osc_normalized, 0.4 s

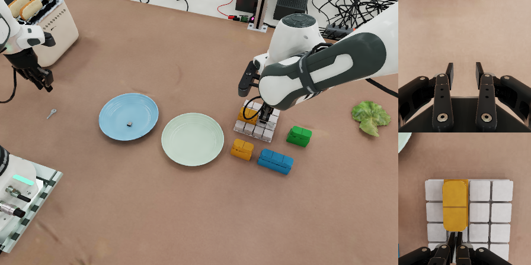R 434 -121 48, -1 0 -100, 99 -10 -1, 7. L 326 633 58, 0 0 -100, -3 -100 0, 35. Camera -98 -70 719, 52 17 -84, 31 -95 0

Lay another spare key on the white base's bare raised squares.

[0.003, -0.001, -0.045, 0.000, 0.000, 0.000, 1.00, 0.000, 0.000, 0.000, 0.000, 0.000, 0.000, 0.23]
